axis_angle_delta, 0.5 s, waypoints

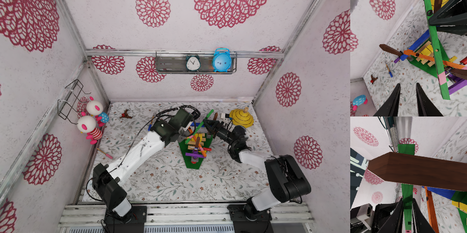R 398 -99 232, 65 76 2, 12 -7 -99, 16. L 342 39 259, 62 -19 -76, -67 -63 -39, 32. Camera -93 83 909, 62 -3 -79, -2 -100 2

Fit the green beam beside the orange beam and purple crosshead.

right position: -2.7 0.2 -4.1; rotation: 0.54 0.70 0.47 7.9; gripper: 0.0
left position: 0.0 0.0 0.0; rotation: -0.13 -0.79 0.60 0.1
